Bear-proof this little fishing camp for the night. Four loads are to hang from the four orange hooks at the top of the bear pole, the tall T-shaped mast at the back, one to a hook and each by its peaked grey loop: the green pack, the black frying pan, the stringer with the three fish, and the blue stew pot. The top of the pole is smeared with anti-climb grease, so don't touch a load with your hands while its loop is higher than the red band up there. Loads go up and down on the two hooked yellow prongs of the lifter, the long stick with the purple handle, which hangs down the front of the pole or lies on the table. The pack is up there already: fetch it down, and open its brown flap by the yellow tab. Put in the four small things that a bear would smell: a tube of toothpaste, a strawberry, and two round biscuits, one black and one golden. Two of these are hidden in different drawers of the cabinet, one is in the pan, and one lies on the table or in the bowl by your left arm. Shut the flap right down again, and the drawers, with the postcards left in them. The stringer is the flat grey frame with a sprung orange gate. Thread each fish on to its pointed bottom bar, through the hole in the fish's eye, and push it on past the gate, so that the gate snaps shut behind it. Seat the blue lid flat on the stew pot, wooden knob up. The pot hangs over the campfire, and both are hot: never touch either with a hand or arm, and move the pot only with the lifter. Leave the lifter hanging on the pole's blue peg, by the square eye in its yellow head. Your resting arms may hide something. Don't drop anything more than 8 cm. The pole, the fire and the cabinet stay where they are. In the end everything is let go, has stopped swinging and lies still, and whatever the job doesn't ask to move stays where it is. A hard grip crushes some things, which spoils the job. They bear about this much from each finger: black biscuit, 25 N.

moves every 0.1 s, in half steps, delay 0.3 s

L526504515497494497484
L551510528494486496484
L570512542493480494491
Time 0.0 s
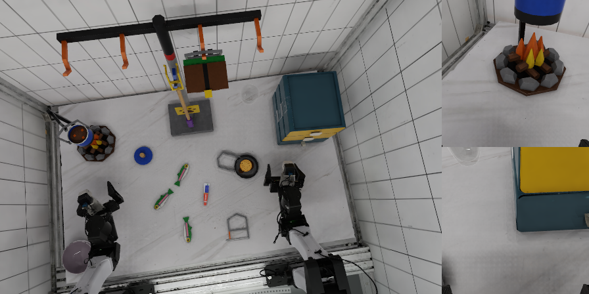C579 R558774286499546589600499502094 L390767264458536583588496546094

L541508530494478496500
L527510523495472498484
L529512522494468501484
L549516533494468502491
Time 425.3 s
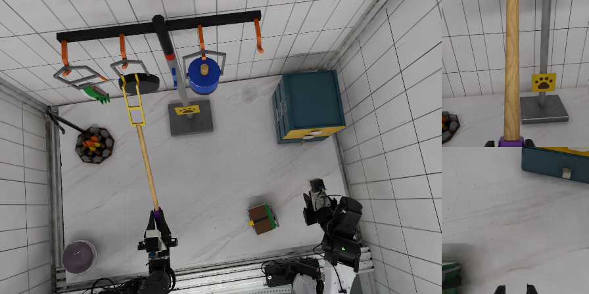C579 R572746258480578559595501531017 L456713246490506599599506510020

L500498480503506497490
L498498479503506497490
L500498485503506497490
L501498491
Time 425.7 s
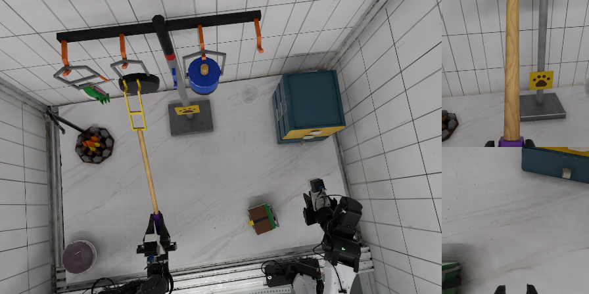C579 R572746258480578559595501531017 L456714243492506600600506508020

L503496497
L505498496
L506496498
L504496498
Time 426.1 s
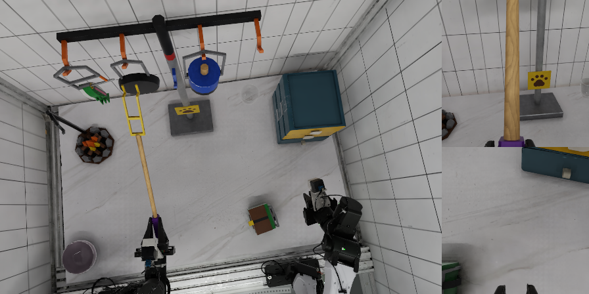C579 R572746258480578559595501531017 L455714241494505600600504506020

L502494499
L502494499
L502496499
L502496499
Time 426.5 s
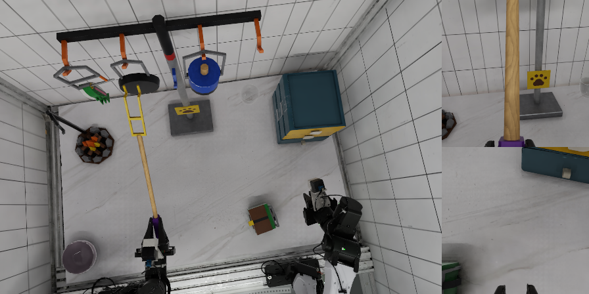C579 R572746258480578559595501531017 L456715241494505600600505506020

hold
hold
hold
hold
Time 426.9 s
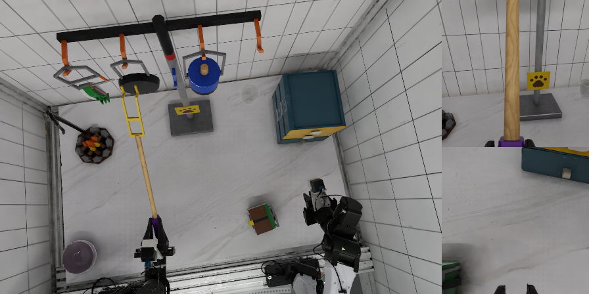C579 R572746258480578559595501531017 L455714241494505600600504506020

L499504483502504499490
L497508467503510497490
L493512453504514494490
L490510452505516491490
L501516462506522493490
L510522472506528498490
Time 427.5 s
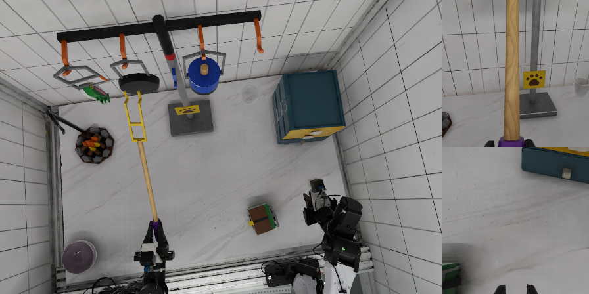C579 R572746258480578559595501531017 L456715238498503600600502502020

L525526483504538500490
L536524487505544502490
L541524489503550503490
L541526489502552504490
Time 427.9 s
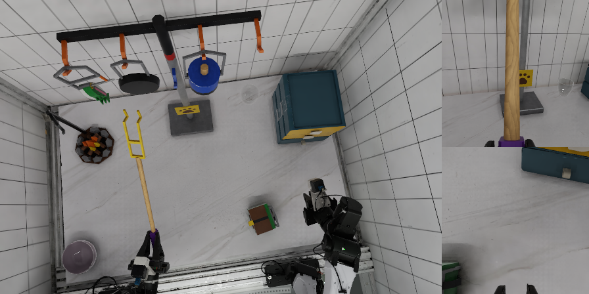C579 R572746258480578559595501531017 L454717231510500600599497490020

L540528483500556504490
L541536478496558506490
L538546471490558511490
L533550466486558513490
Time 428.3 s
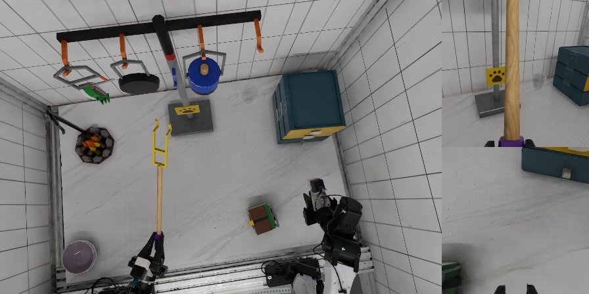C579 R572746258480578559595501531017 L458721229530498595595496470020

L528558460479558518490
L521566454476558521490
L515572448472556525490
L509572444471556528490
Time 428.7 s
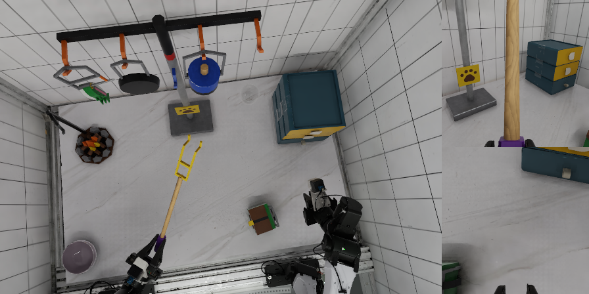C579 R572746258480578559595501531017 L459724227551499586586497449020

L504570439470554530490
L498560435473552529490
L497554432476552530490
L491558434475550533490
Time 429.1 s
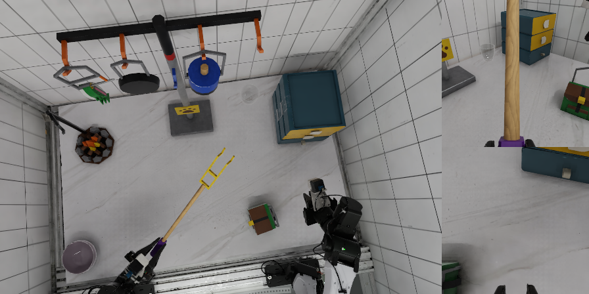C579 R572746258480578559595501531017 L458735222566516573574499433020

L489564435475546533490
L486566436475544533490
L484568437477542534490
L481566441479540533490
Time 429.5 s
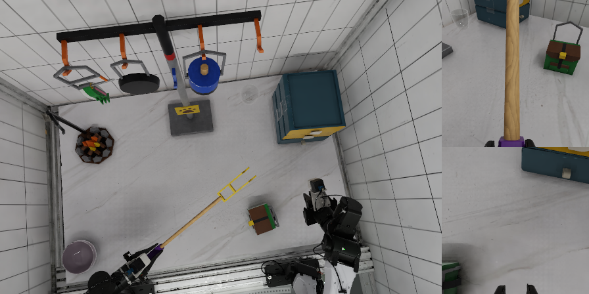C579 R572746258480578559595501531017 L454744216573536557562500421020

L482566447483536531490
L483564451486534528490
L488560462490528522490
L491560473493520518490
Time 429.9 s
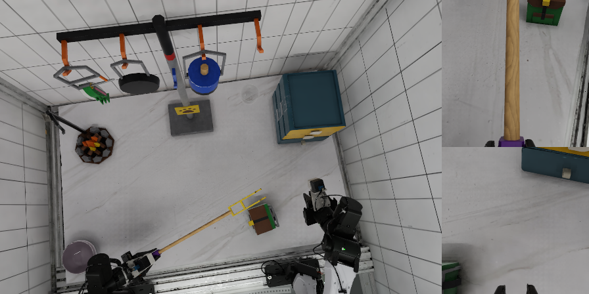C579 R572746258480578559595501531017 L450755210572557540548500412020

L494546481492512512490
L498544486492508508490
L503536492495504504490
L505538491494504502490
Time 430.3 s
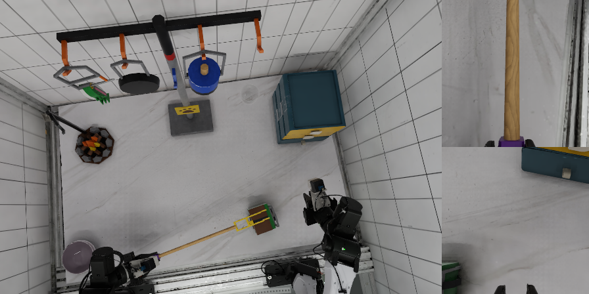C579 R572746258480578559595501531017 L448765206569566528537501407020

L505530491
L505522496
L506520498495498498490
L505522496492498497490
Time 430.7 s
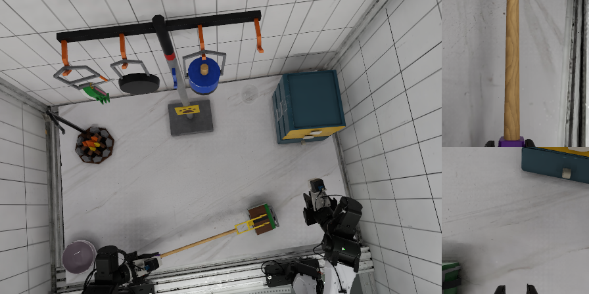C579 R572746258480578559595501531017 L448770205568569526534503406020

L504522494492498497490
L504520494492498497490
L506518493492498497490
L506512493490498498490
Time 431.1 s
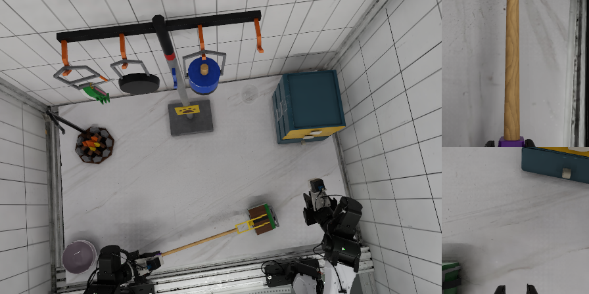C579 R572746258480578559595501531017 L449773206567569527534504406020

L503508492490498498490
L503506492490498498490
L501506491490498498490
L502506488490500498490
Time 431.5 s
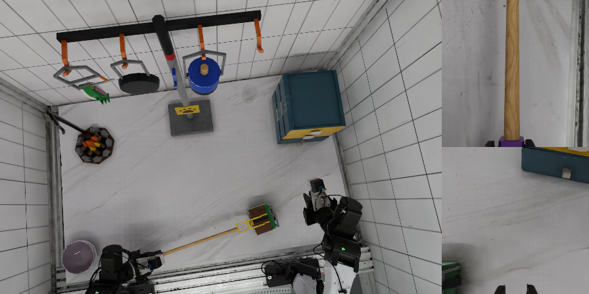C579 R572746258480578559595501531017 L449775206567569527534505406020

L502506488490500498490
L502506488490500498490
L502504488492500497490
L502502490494500496490
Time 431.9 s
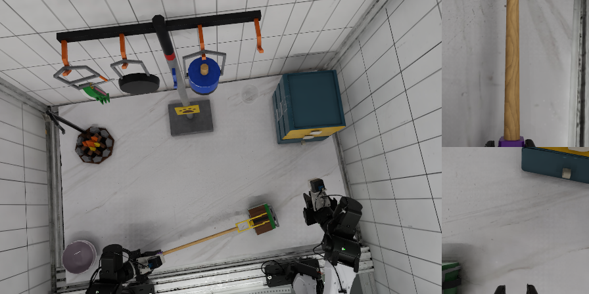C579 R572746258480578559595501531017 L449776206567569527534504406020

L503500492
L502498495
L504496498
L502496499
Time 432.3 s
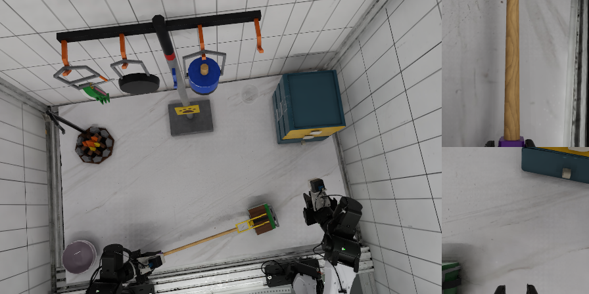C579 R572746258480578559595501531017 L449776205567570525534502406020

hold
hold
hold
hold
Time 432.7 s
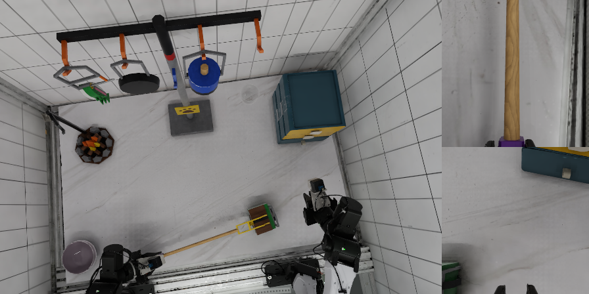C579 R572746258480578559595501531017 L450776205568569524534500406020

hold
L503494512496502502490
L507490521492504501490
L511482530490506502490
L516474541494508502490
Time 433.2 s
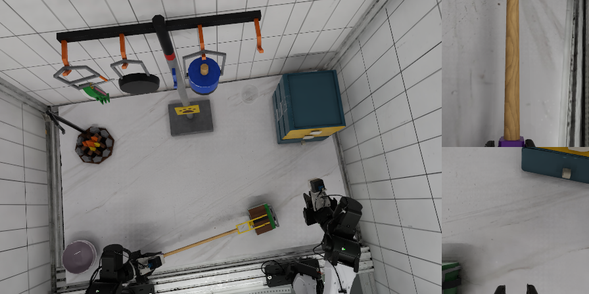C579 R572746258480578559595501531017 L450776205569569524534499406020

L518472542496510502490
L517476540499508503490
L513480536501506502490
L512484528501506502490
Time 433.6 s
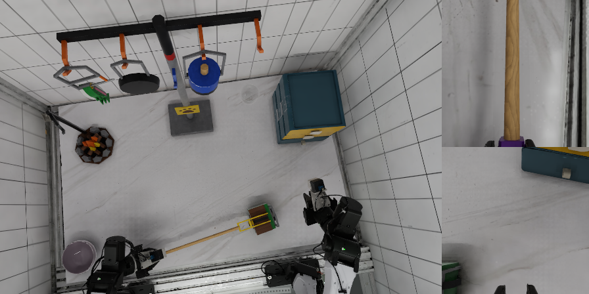C579 R572746258480578559595501531017 L451776207569571515531490406020

L511486526
L513488525503506501490
L512488523503506501490
L511488526503506501490
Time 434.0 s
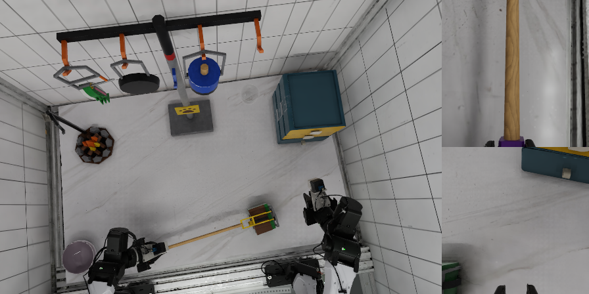C579 R572746258480578559595501531017 L452774212569572511529487405020

L512488523503506501490
L510488518504504500490
L507490510505504502490
L506490508505502502490
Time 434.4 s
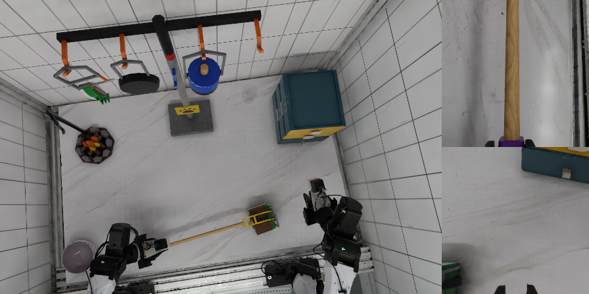C579 R572746258480578559595501531017 L454773214569572508527485405020

L506490508505502502490
L504490509
L502492510
L499496507
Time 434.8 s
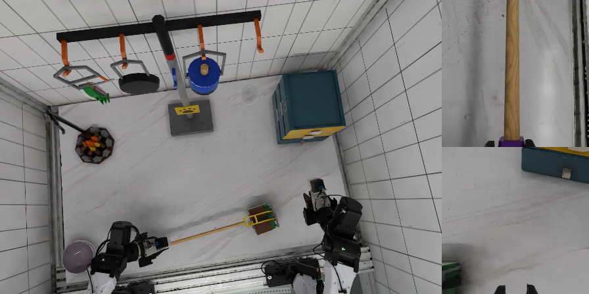C579 R572746258480578559595501531017 L454773215569572508526485405020

L499500503
hold
hold
hold
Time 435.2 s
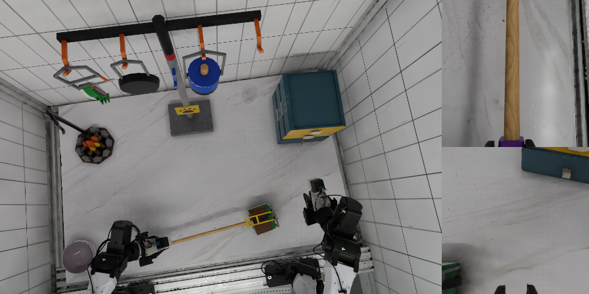C579 R572746258480578559595501531017 L455772215569572508525486404020

hold
hold
hold
hold
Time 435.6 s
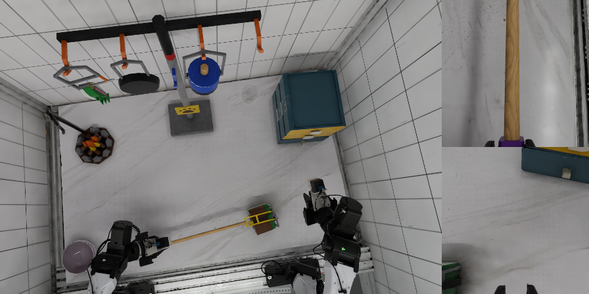C579 R572746258480578559595501531017 L455772216569572509526487404020

hold
L500496500502502499506
L503492501504502498500
L503488501506502498500
L503484501508502499500
L503482501510502498500
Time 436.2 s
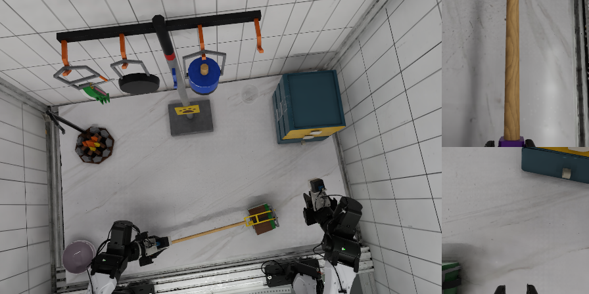C579 R572746258480578559595501531017 L455772216568572509526488404020

L503482501510502498500
L503482501509500496500
L504480500508500494500
L507486497505498491500
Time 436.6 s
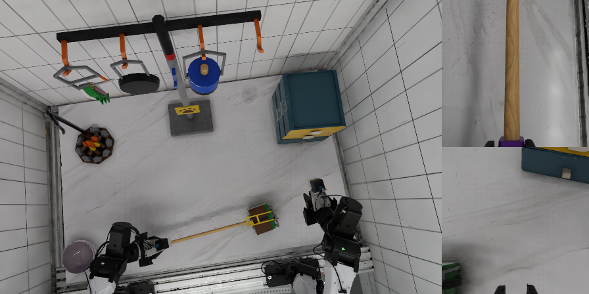C579 R572746258480578559595501531017 L455770216569571512525492404020

L508492492503498488500
L510498487502498484500
L512500486503498481500
L516496487504498479500
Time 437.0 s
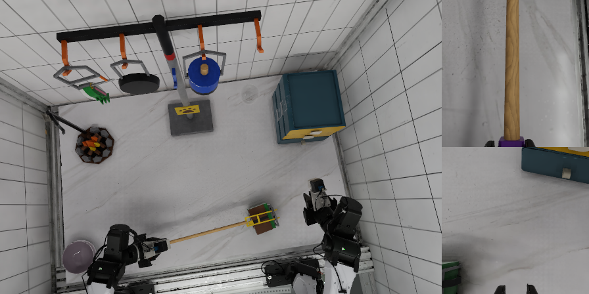C579 R572746258480578559595501531017 L455767217569570516526497404020

L517494488504498479500
L518488490505498476500
L521486493507500475500
L521484493508500473500
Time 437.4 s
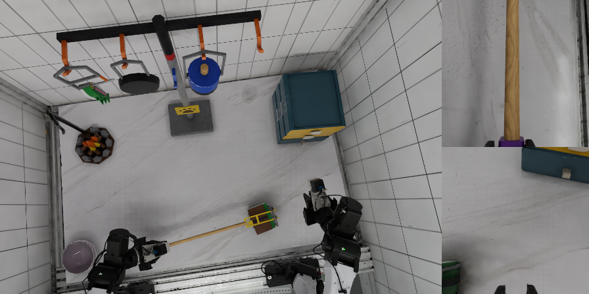C579 R572746258480578559595501531017 L455769214571568519528497404020

L522482495508502473500
L522480495508502473500
L522478495509502475500
L520478496510500474500
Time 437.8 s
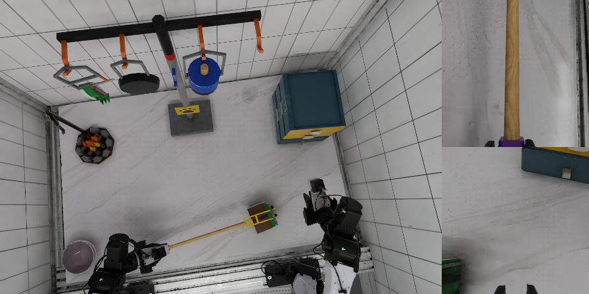C579 R572746258480578559595501531017 L455770212573565522531497405020

L519480494510502474500
L521480493509502475500
L520480491509504475500
L519478489510504474500
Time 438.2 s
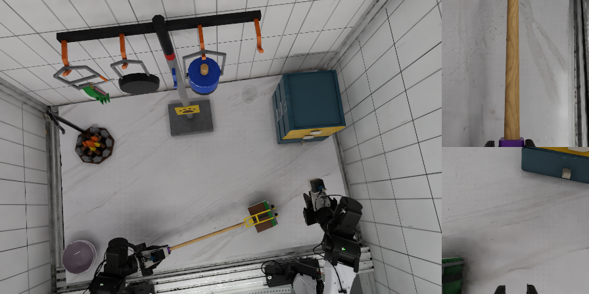C579 R572746258480578559595501531017 L456770211576560525534497406020

L517480488512506473500
L514480487513508475500
L510482489515508478500
L508480492514510481500
